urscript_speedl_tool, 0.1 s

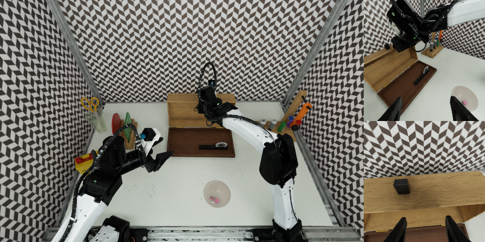R 119 664 653, 8 55 83, 100 -2 -9, 50. L -68 574 355, 79 26 56, 58 1 -82, 64. Camera 879, -1 77 63, 100 2 0

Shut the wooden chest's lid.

speedl(in_tool([-0.004, -0.046, 0.036, 0.07, 0.05, -0.03]), a=5) # right
rq_move(120) # right
speedl(in_tool([0.000, 0.000, 0.000, 0.00, 0.00, 0.00]), a=5) # left
rq_move(81) # left
